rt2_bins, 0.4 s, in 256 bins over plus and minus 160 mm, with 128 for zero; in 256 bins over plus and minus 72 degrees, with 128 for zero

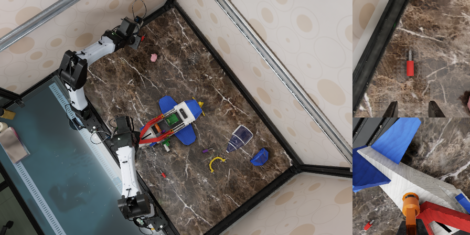R 135 12 147, 0 0 -100, 75 66 0, 10. L 455 465 91, 46 22 -86, 39 -92 -2, 32. Camera 262 -157 1346, 9 12 -99, 81 -59 0

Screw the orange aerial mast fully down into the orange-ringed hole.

0 128 128 128 127 128 49 244 128 128 128 128 128 128 168
